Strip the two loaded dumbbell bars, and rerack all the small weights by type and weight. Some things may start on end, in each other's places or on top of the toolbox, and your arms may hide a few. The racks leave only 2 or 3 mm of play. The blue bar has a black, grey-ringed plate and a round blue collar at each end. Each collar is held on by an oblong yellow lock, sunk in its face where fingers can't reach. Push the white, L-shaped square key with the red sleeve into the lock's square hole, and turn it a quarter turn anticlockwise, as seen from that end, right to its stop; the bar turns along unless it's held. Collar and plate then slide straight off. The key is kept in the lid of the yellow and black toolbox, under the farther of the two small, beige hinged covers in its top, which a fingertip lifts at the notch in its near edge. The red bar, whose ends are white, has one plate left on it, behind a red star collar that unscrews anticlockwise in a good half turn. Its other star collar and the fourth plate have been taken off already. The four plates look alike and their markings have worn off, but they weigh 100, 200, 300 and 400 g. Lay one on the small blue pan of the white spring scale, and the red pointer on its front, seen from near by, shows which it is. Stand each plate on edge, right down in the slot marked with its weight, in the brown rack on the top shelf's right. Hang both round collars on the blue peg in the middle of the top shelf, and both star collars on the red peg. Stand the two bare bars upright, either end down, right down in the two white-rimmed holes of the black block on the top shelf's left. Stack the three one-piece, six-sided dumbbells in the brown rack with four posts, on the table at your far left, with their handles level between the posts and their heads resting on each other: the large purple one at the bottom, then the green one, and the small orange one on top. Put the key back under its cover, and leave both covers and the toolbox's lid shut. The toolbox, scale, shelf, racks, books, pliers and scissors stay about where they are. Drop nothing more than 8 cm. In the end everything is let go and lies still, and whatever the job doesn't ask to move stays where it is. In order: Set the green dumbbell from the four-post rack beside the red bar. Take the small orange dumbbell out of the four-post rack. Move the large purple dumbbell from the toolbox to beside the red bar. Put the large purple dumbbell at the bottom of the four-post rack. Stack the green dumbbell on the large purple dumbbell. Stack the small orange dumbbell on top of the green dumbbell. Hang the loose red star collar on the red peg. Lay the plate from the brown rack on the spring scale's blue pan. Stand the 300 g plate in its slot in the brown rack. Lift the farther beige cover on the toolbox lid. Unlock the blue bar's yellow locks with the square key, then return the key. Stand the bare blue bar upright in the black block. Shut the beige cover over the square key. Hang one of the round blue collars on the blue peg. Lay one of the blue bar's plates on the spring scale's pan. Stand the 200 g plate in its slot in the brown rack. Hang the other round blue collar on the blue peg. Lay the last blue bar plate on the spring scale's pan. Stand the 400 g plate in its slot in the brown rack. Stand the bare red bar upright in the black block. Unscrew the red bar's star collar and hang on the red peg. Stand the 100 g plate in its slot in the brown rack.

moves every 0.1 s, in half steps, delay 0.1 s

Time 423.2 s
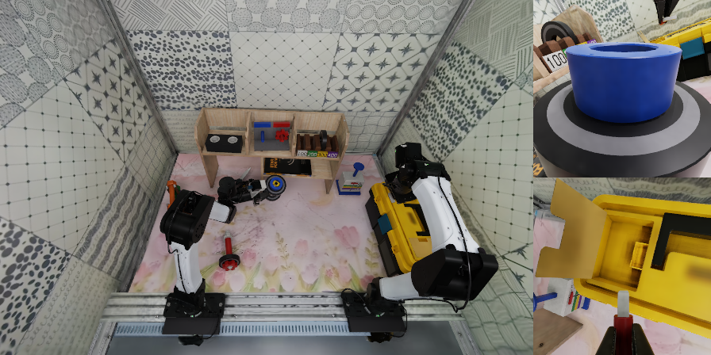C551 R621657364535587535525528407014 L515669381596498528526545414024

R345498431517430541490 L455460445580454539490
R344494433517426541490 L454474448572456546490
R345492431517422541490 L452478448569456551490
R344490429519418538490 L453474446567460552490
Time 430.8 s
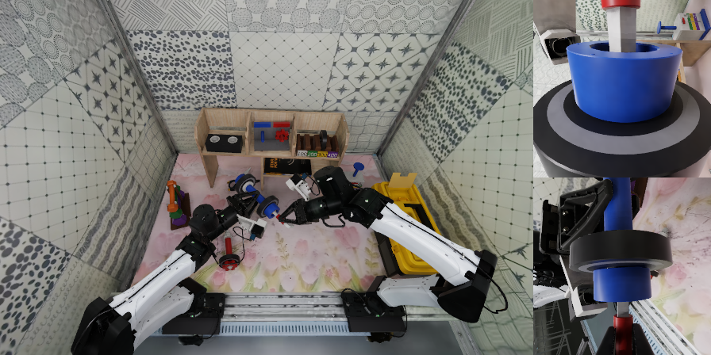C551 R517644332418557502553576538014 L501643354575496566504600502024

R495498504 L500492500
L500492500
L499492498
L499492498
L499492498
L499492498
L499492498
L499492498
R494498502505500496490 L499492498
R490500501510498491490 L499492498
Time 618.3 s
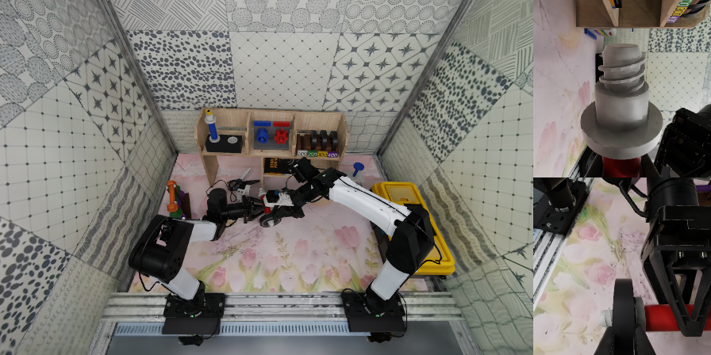C551 R513668346431570482475500597016 L509675362597510524510401503026

R510472455502498506490 L494504508
R511472456504498507490 L494504508
R508472466504498507490 L494506508
R503478476504500507490 L494506508
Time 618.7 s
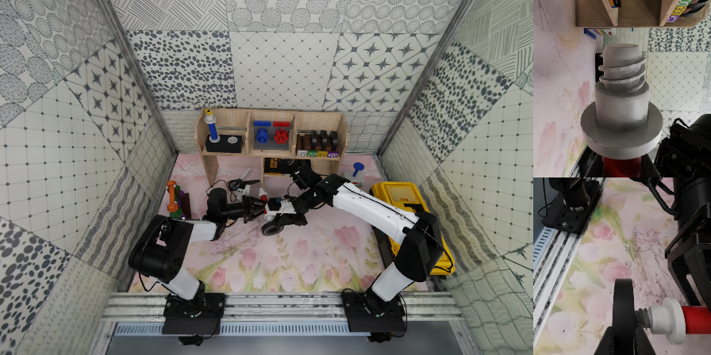C551 R515668338432570479474503596016 L509674362597510524510401502026

R503484482504500505490 L494506508
R503484482504500505490 L496506506
R501478485506500506490 L497508503
R501472489507500508490 L498506501
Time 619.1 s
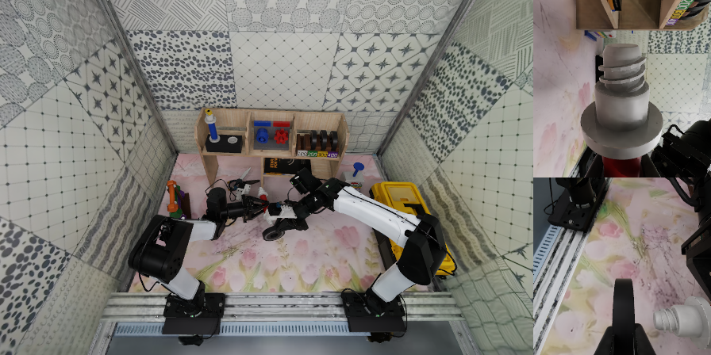C551 R515670336433571477474506596016 L508674363596510525510401503026

R502470487508500510490 L500504500
R502468487508500510490 L500504500
R502468487507500508490
R499466492509500510490
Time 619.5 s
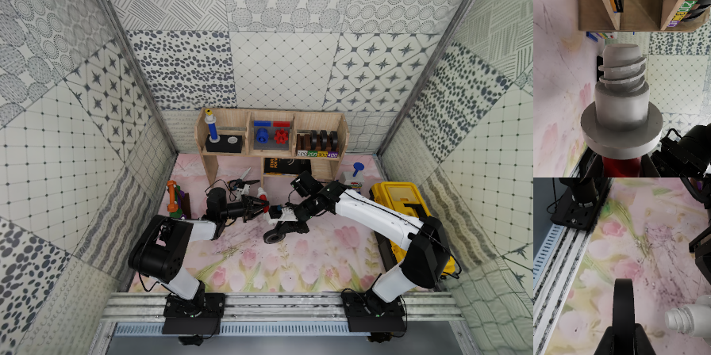C551 R516671333434571477474506596016 L508675363596511525510401503026

R499468496509500510490
R499470498507500508490
R498470501507500508490
R498470501507500508490
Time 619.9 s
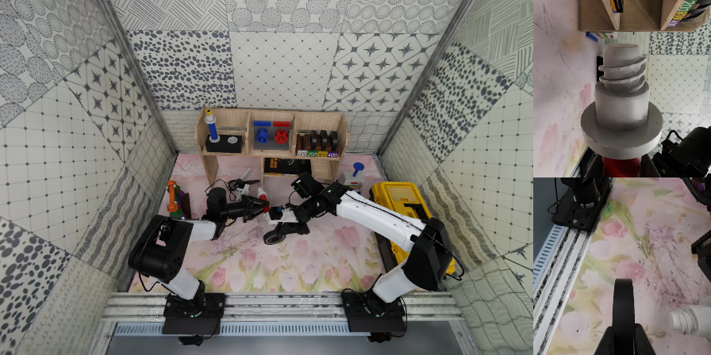C551 R516670333433571478474506596016 L508675363596511525510401503026

R498472501507500508490
R498478501506500506490
R496488501
R496496501
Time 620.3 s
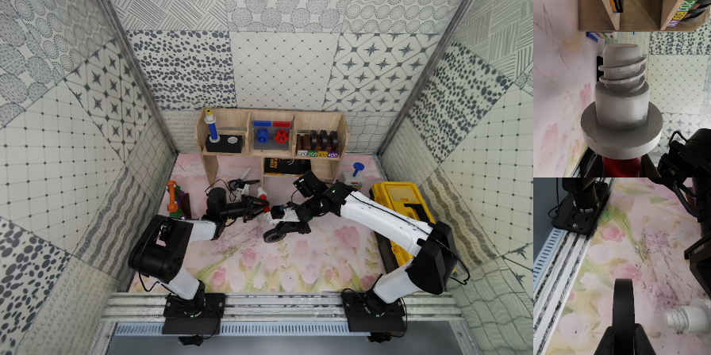C551 R516667333431570480474502597016 L508675363596511525510401503026

hold
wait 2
R527500500503518489490
R556500499505536477490
R596482490515556474490
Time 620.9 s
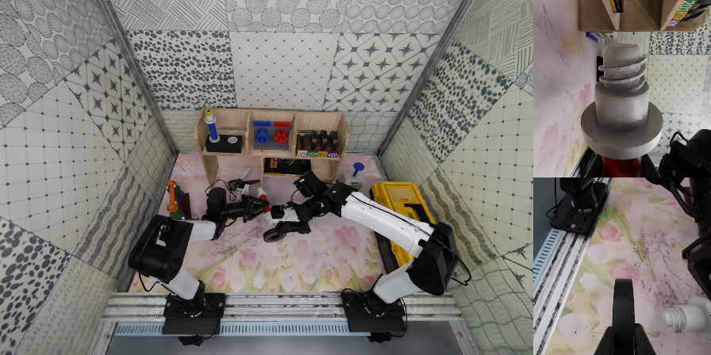C551 R517666333432571483477501597016 L508675363596511525510401503026

R625468483520572472490
R612442514526580483490
R586424552529586493490
R552436607527592498490
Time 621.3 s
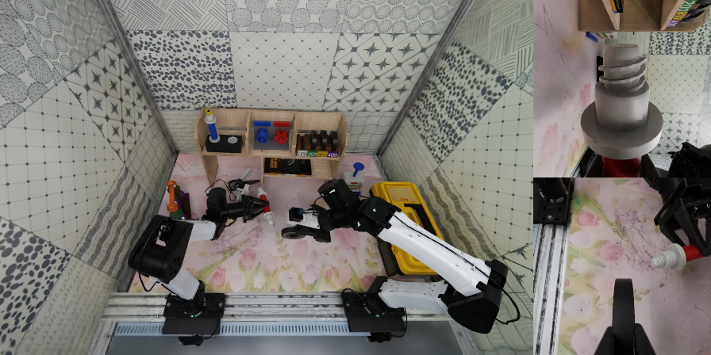C551 R532656330435575514507488599016 L508675363596511525510401503026

R531444639523596499490
R523432654526598508490
R520418658531598519490
R523404654536600528490
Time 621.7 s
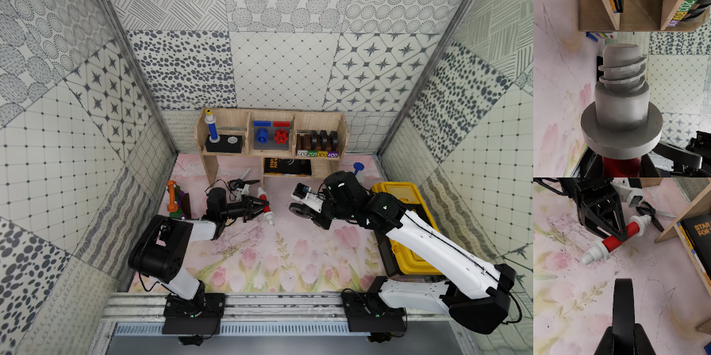C551 R536647346449572547547478586016 L508675363596511525510401503026

R527394653539600536490
R530392652541602543490
R534392649545600547490
R536394644546600550490
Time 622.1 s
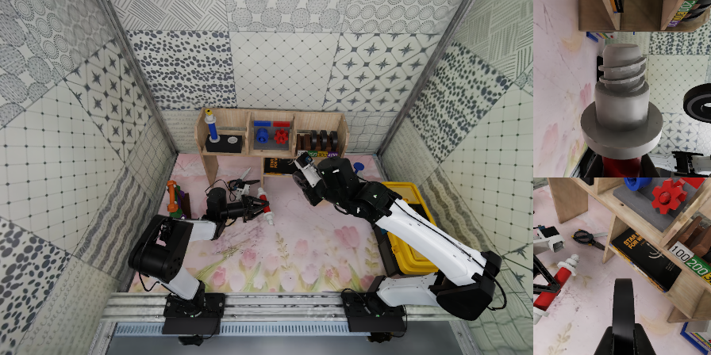C551 R537635365466557575581476554016 L508675363596511525510401503026

R536392642547598554490
R531402635545588553490
R527414630541576550490
R521448615529550532490
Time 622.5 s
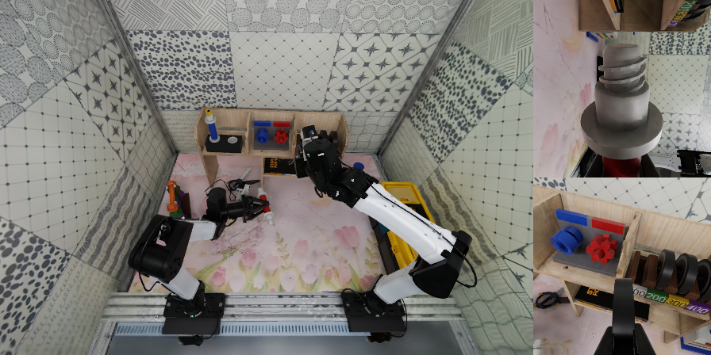C551 R537624385490538592598490514016 L508675363596511525510401503026

R515478604518528517490
R519498597511516507490
R519502597508512504490
R520494586509510503490
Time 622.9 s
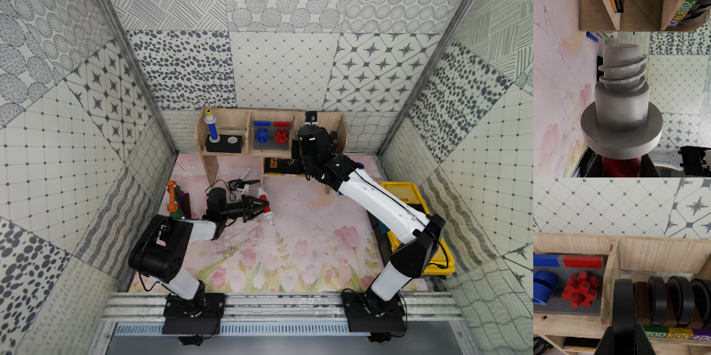C551 R539623403502532595600498499016 L508675363596511525510401503026

R521488577509508501490
R516488562511506501490
R511488553511504501490
R508492537508504499490
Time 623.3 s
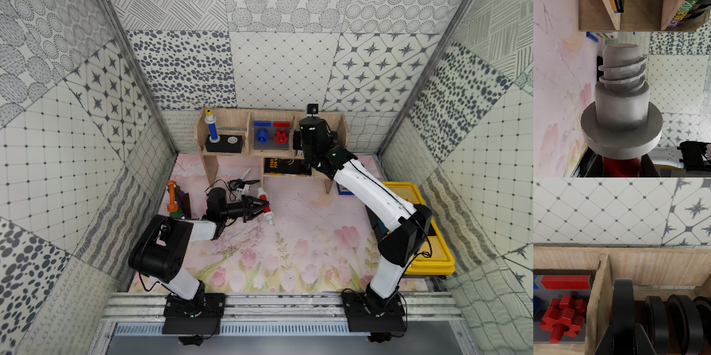C551 R541623411503531595600500497016 L508675363596511525510401503026

R505492528506504498490
R505490522506504498490
R508490518506504498490
R509496516506506498490
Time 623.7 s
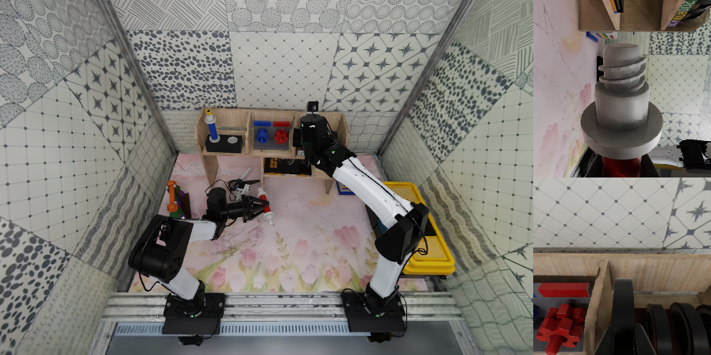C551 R541622413502530595600501497016 L508675363596511525510401503026

R509498516505506496490
R507498515506506498490
R508496510504506499490
R508492506504504501490
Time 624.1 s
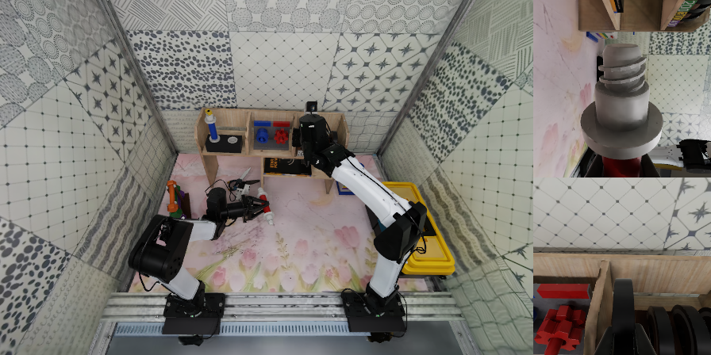C551 R541624415503529595600499497016 L508675363596511525510401503026

R507490502
R504492501
R504496499
hold
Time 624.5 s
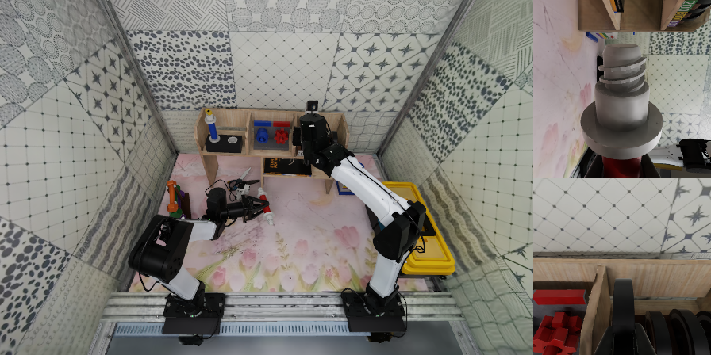C551 R541623416504528596600500496016 L508675363596511525510401503026

hold
hold
hold
hold
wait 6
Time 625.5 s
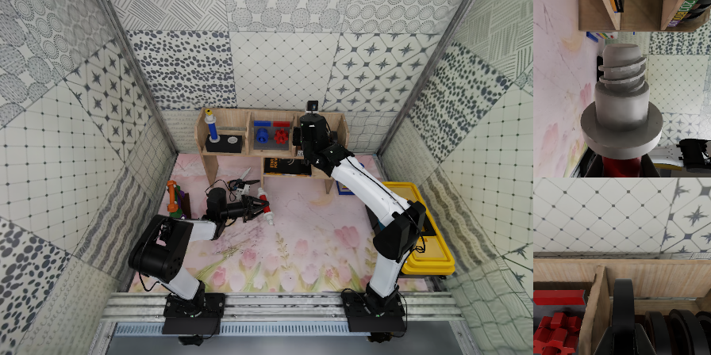C551 R542623416505528596600499495016 L508675363596511525510401503026

R499496496
R499496496
R499496498
R506492492503500501490
R509492489506502504490
R511500488506502504490
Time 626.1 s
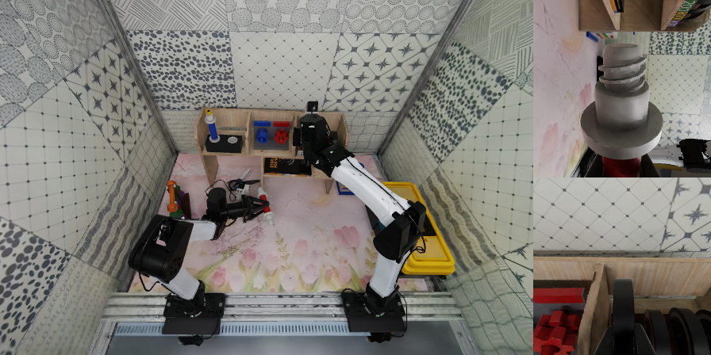C551 R542624415505528596600499495016 L508675363596511525510401503026

R510504492508502506490
R505514496506502504490
R503522501505502503490
R499528503
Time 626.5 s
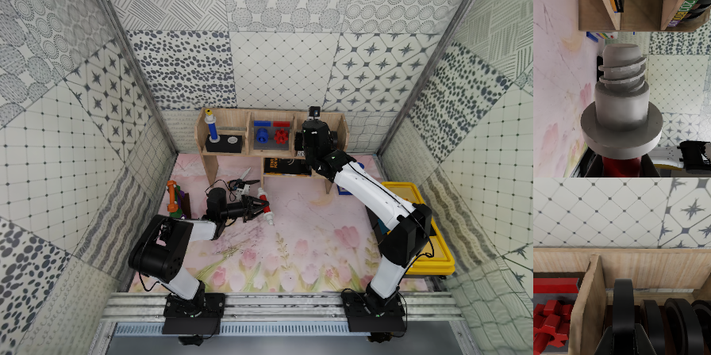C551 R543627413505528596600499495016 L508675363596511525510401503026

R499534503503502503490
R498520501
R499532503
R497542503
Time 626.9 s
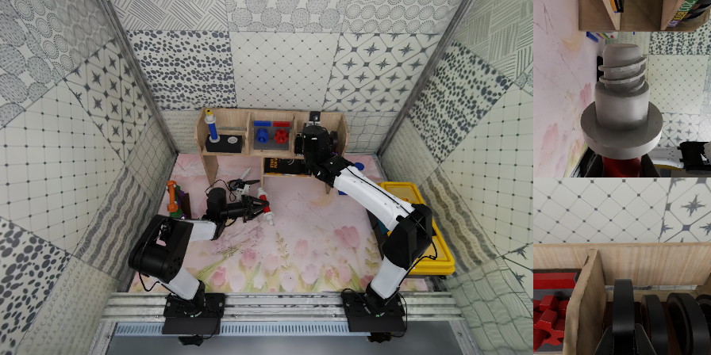C551 R544629413504525597600501495016 L508675363596511525510401503026

R497550503495502497490
R497554503492500496490
R496558506489500493490
R492562509487500492490
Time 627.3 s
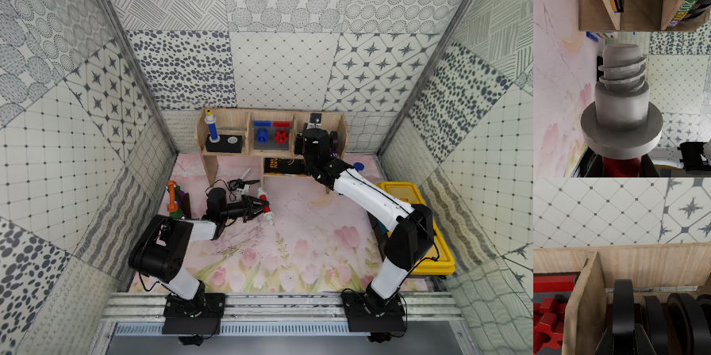C551 R544629413504521598600504495016 L508675363596511525510401503026

R489568512484500490490
R488572514484500490490
R487576517484500490490
R487576517484500490490
R486576515484500490490
R488576514484500490490
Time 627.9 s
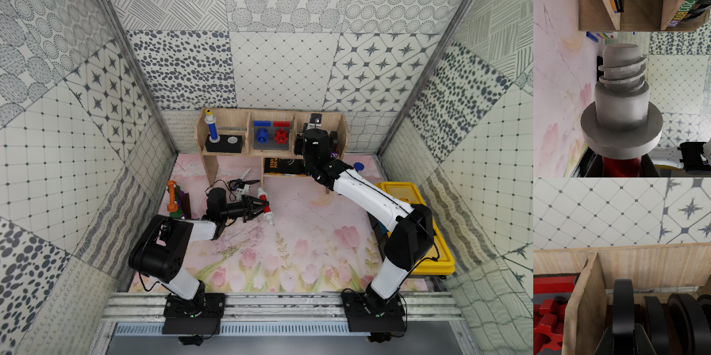C551 R544629413505520598600505494016 L508675363596511525510401503026

R488576514484500490490
R488576514482500491490
R488576514482500489490
R491572511482500489490
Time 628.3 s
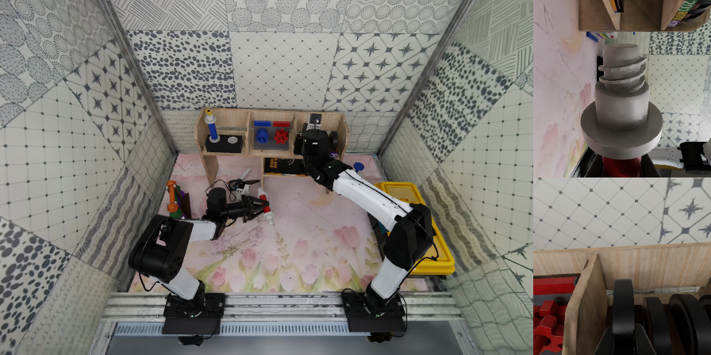C551 R543632414505521598600504494016 L508675363596511525510401503026

R497544505489500493490
hold
hold
R499502496
R499502496
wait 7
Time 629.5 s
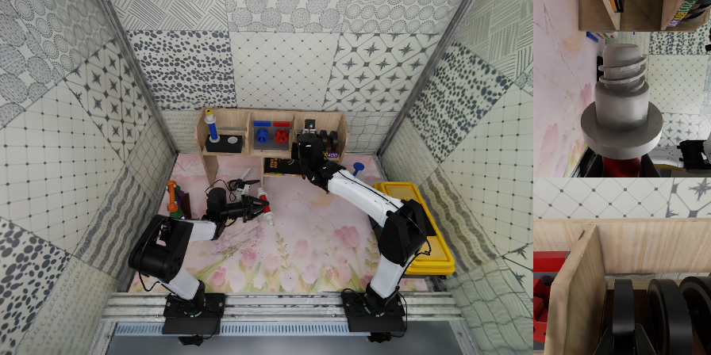C551 R542639415506526596600500494016 L508675363596511525510401503026

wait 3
R504502499497500499514 L495482516518486509490
R504504499497502499509 L489462531535474518490
R502498480497502499507 L476430548559458531490
R500472466505502503500 L467402559577448542490
R506464441507504502500 L462386565585444548490
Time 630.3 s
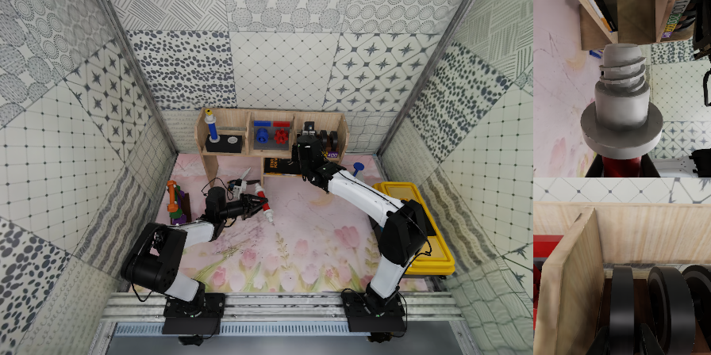C551 R543642413506531595600498495025 L505668367590514541522404485026

R504458423507504502500 L457384569584444552490
R510448413510506505500 L454390565577444557490
R520430414516506510500 L451390562572442561490
R526426418518506511500 L450384558569442564490
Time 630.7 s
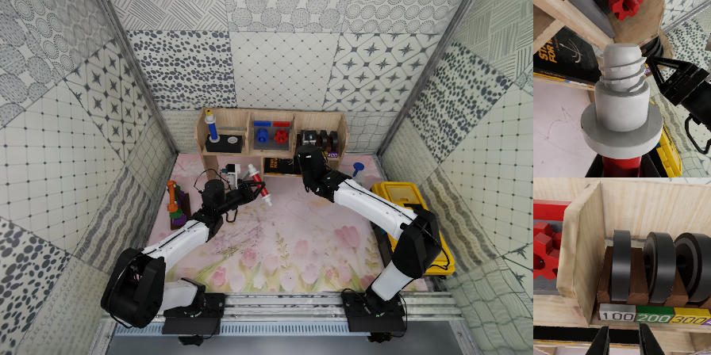C551 R543643400505535593600494497025 L502653374576512564546421460026

R526428426519504513500 L446376555567442564490
R520438445519506513500 L446386560560442569490
R517448461516506512500 L449398563553440573490
R509456482516506510500 L452394558546440571490
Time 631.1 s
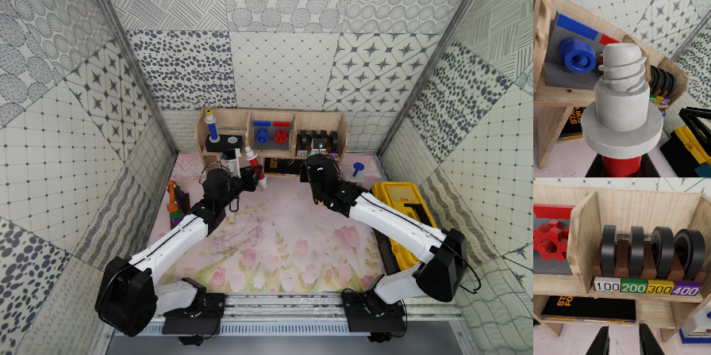C551 R547638388504533594600495497025 L497636382556509582575453454026

R504458494516506510500 L453392555542442571490
R501456502516506510500 L459390549536448558490
R499454504516506510500 L466386545532456546490
R499452504516504512500 L462426544521466531490
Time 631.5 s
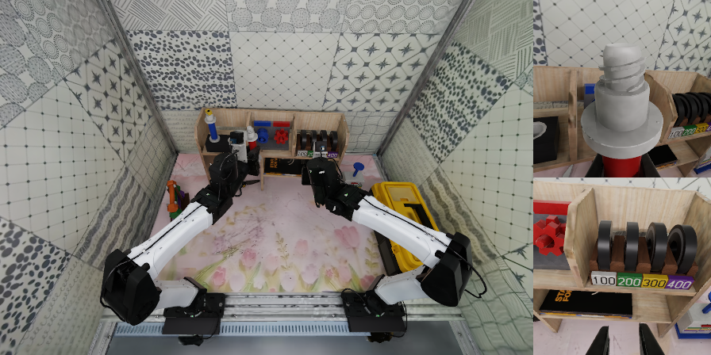C551 R548639386505533594600495497025 L494620390534504594593488467026

R497452505516504512500 L453470545509476522490
R497454505516504512500 L459494530502484514490
R497456503514502510500 L468492519502488508490
R499464503511502509500 L482478504505492503490
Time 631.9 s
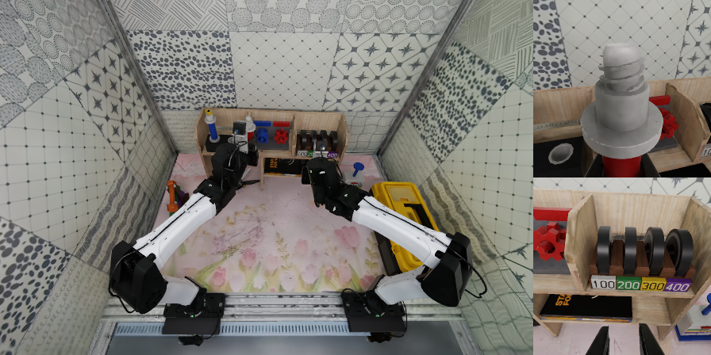C551 R548637386506531595600496495025 L491618396524504597597500476026

R499472503506500506500 L487470500506494500490
R499484503 L487470500506496500490
R498494501 L487470500506496500490
L489470499506496498490
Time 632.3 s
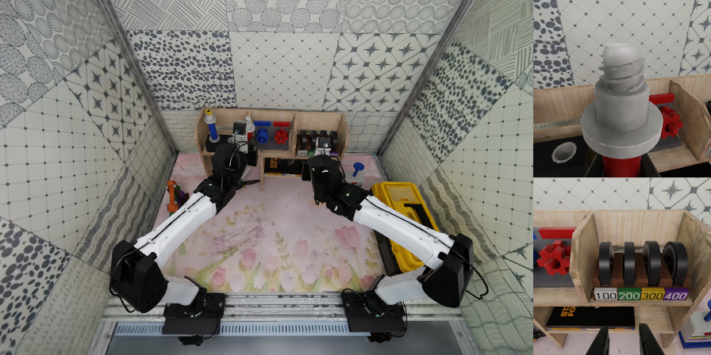C551 R548633386505526596600500494025 L490618397524504597597502476026

R498506501 L491474499506496498490
R498504501 L491484499
R498506501 L493494498
R498504501 L495494497
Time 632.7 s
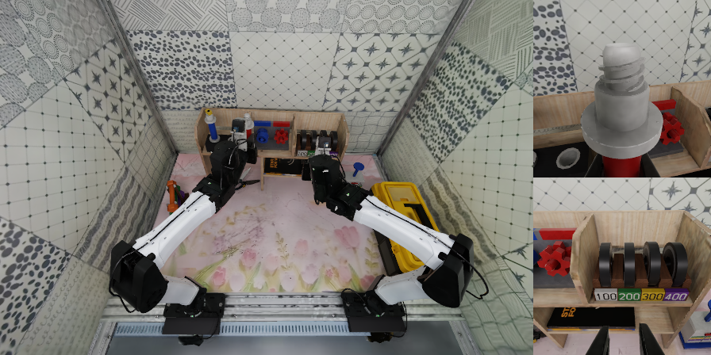C551 R548632386505526596600500494025 L490615397522502597597502478026

R498506501 L497496497
R498506501 L499496496
R498506501 L499496496
R498506501 L499496496
L499496496
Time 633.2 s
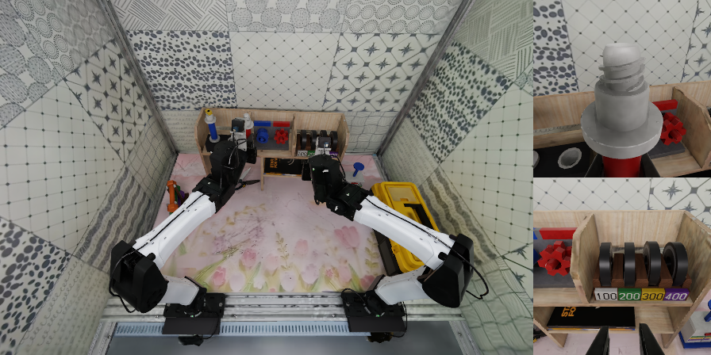C551 R548633386505527596600500495025 L489615397522502598598502478026

L499496498
hold
hold
hold
